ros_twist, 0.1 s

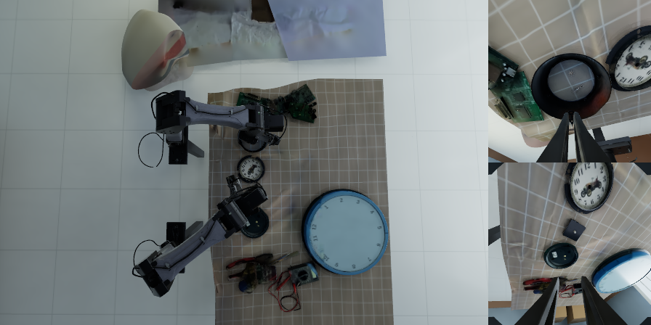R 300 -39 167, 20 -4 -98, 90 39 17, 35. L 316 245 87, -2 1 -100, -38 -93 0, 9. Camera 291 49 1027, 0 8 -100, 100 0 0

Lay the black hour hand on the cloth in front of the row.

right_twist: {linear: {x: -0.030, y: -0.201, z: 0.112}, angular: {x: 0.69, y: 0.27, z: -1.48}}
right_gripper: {position: 0.052}
left_twist: {linear: {x: -0.167, y: -0.104, z: 0.005}, angular: {x: 0.00, y: 0.00, z: 0.00}}
left_gripper: {position: 0.000}
